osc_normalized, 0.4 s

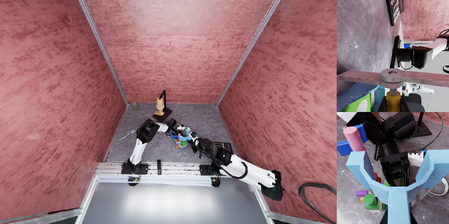R 172 -113 177, 65 57 -50, 67 -75 2, 14. L 228 -91 70, -51 -83 -22, -17 -15 97, 14. Camera -130 52 873, 64 0 -77, 1 -100 1

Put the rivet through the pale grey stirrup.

[0.006, -0.007, 0.000, -0.001, -0.002, -0.014, 1.00, -0.013, 0.011, -0.005, 0.010, 0.026, -0.008, 1.00]
